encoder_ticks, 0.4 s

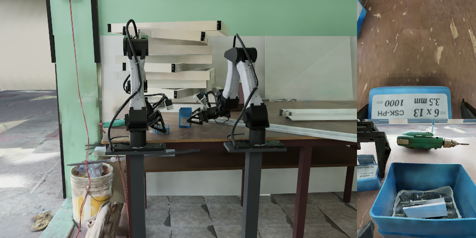R joints 11 118 42 39 -64 -34, 342 -3 44, 15 96 -24, 99 -16 1, 91. L joints 2 95 43 -42 41 93, 239 132 21, -1 -64 -76, -100 0 1, 91. Camera -1070 144 347, 98 -6 -21, -6 -100 0
2179,3388,2528,2496,1315,1664,91,2076,3131,2542,1575,2511,3110,91

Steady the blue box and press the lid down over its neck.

2178,3410,2546,2504,1321,1674,51,2074,3136,2535,1587,2510,3093,51
